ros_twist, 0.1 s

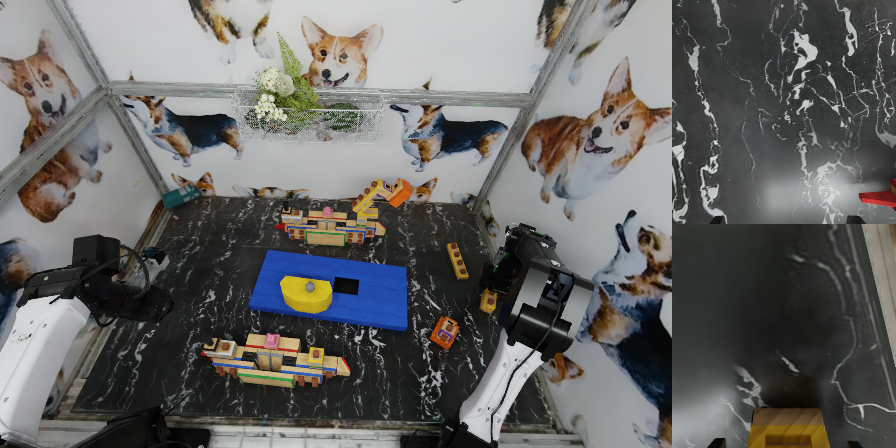R 376 -505 23, 0 0 -100, -39 -92 0, 53. L 249 342 167, 37 -6 -93, -15 -99 0, 53. Camera -49 -51 803, 65 0 -76, 2 -100 2

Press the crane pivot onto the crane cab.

right_twist: {linear: {x: 0.000, y: 0.000, z: 0.000}, angular: {x: 0.00, y: 0.00, z: 0.00}}
right_gripper: {position: 0.053}
left_twist: {linear: {x: 0.000, y: 0.000, z: 0.000}, angular: {x: 0.00, y: 0.00, z: 0.00}}
left_gripper: {position: 0.054}
